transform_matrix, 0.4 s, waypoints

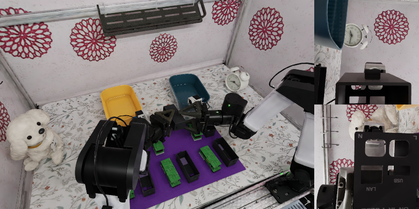R 309 -4 143, 32 95 -1, -1 0 -100, 68. L 340 22 136, 48 -88 -4, 4 -2 100, 41. Camera -80 239 651, 67 -25 -69, -36 -93 0
right matrix: 0.948 -0.008 0.319 0.309 -0.319 -0.003 0.948 -0.004 -0.007 -1.000 -0.005 0.143; gripper: 0.068
left matrix: 0.876 0.038 0.481 0.340 0.482 -0.019 -0.876 0.022 -0.024 0.999 -0.035 0.136; gripper: 0.041

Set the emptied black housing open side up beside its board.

right matrix: 0.940 -0.019 0.340 0.258 -0.329 -0.315 0.890 -0.092 0.090 -0.949 -0.302 0.144
left matrix: 0.878 0.060 0.474 0.331 0.471 -0.284 -0.835 0.027 0.085 0.957 -0.278 0.123; gripper: 0.000
